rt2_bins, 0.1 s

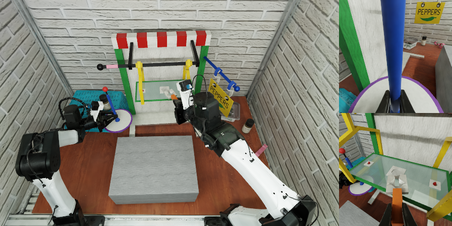R 358 -89 382, 83 47 -30, 49 -87 0, 14. L 445 209 179, 46 -88 -10, -89 -46 2, 12. Camera -115 -57 903, 62 0 -78, 0 -100 1

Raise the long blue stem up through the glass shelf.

0 128 128 128 128 128 128 255 130 119 126 129 128 122 255
